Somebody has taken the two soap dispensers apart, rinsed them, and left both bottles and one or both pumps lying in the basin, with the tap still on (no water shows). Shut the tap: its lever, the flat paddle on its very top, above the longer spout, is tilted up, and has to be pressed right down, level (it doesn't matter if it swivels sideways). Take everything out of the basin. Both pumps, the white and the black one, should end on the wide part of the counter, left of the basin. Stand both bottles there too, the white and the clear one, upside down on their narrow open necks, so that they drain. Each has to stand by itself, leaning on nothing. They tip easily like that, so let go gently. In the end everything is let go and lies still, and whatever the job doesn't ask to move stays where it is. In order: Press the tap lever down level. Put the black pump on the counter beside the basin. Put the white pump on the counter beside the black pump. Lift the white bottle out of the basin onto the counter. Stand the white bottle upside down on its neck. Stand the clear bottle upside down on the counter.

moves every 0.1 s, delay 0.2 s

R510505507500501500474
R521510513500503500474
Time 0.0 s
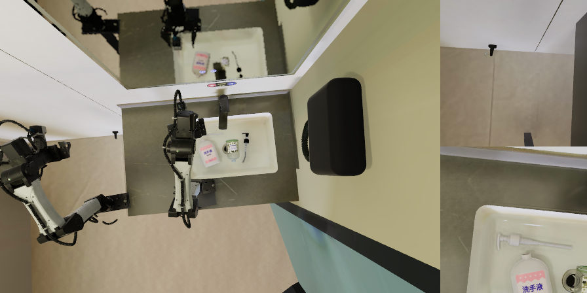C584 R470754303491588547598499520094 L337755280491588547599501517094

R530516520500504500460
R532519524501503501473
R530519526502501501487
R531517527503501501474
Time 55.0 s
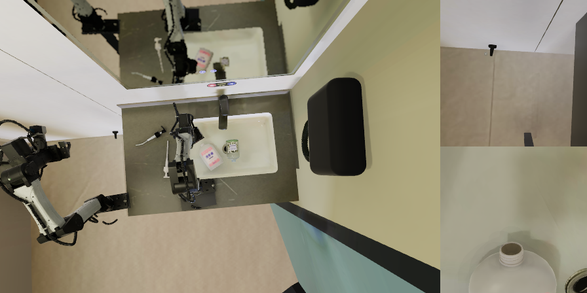C584 R471831297515599504582485555056 L337755280491588547599501517094

R506498487495500495500
R505498489495500496500
R503498493497500497500
R502499496
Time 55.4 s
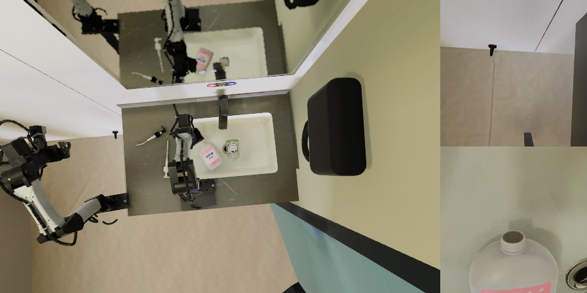C584 R472831295518598501581485556056 L337755280491588547599501517094

hold
hold
hold
hold
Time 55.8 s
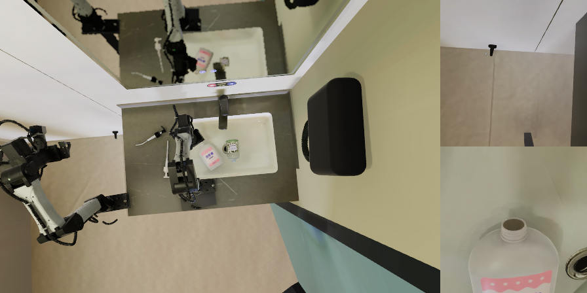C584 R473831293520598498581484556056 L337755280491588547599501517094

R503513501499500501500
R506526501498500502500
R509539500498500502500
R510546500499499503500
R507539499500498503500
R504532503502498503500
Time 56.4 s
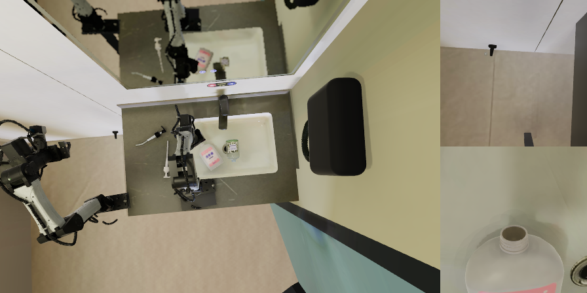C584 R475837293520598494582486556056 L337755280491588547599501517094

R503528504504498503500
R503527502503498503500
R504526499502498503500
R503523499502498503500
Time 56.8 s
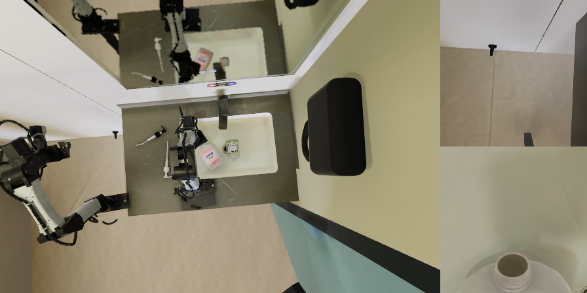C584 R476846293520598494582486556056 L337755280491588547599501517094

R503521499502498503500
R502518498501498503500
R501516497501499503500
R501515496
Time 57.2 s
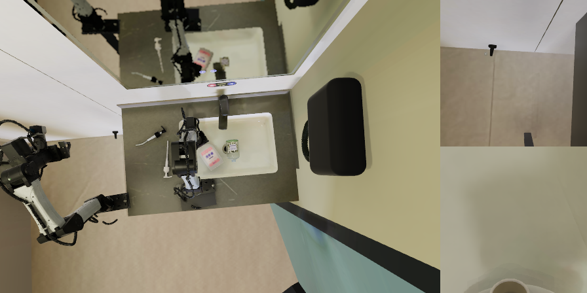C584 R478851293520598495581486556056 L337755280491588547599501517094

R501515495
R502515494
R502515494499499503500
R501512493499498503500
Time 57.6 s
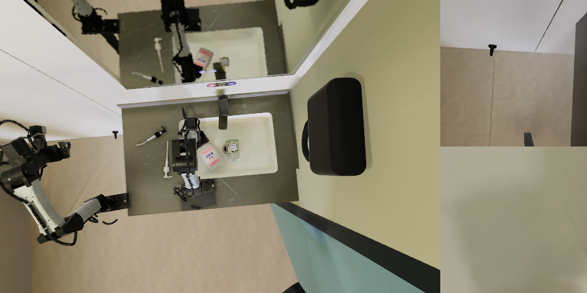C584 R478854294520598496582486556056 L337755280491588547599501517094

R500510493499498503500
R499508494500498503500
R499507493
R499507493
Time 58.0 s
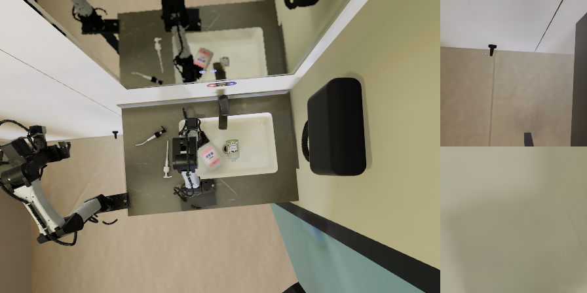C584 R478856294520598496581486556056 L337755280491588547599501517094

R499507492
R499506494
R499504497
R498502500
